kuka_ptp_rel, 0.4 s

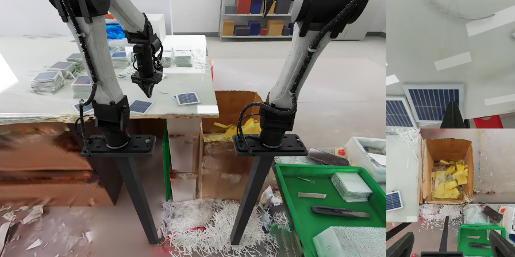R joints -12 77 100 -85 -6 -12, 272 -272 1104, 47 -1 -88, 1 -100 1, 92. L joints -12 93 53 -48 -3 7, 263 181 820, 4 4 -100, -32 -95 -5, 0. Camera -413 4 1205, 77 0 -64, 0 -100 0

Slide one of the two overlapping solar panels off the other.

R: GRIP(93.0)
L: PTP_REL {A1 -6.45, A2 9.09, A3 10.43, A4 -2.62, A5 1.56, A6 -21.05}
